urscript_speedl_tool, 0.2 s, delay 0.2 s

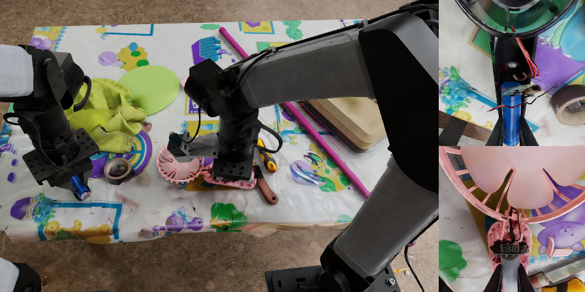R 55 544 320, 3 100 3, 15 -4 99, 18. L -225 534 282, 2 99 -11, 76 6 64, 18. Camera 570, 5 82 58, 100 -6 0

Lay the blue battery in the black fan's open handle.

speedl(in_tool([0.000, 0.000, 0.000, 0.00, 0.00, 0.00]), a=5) # right
rq_move(246) # right
speedl(in_tool([0.000, -0.001, 0.002, 0.00, 0.00, 0.00]), a=5) # left
rq_move(246) # left
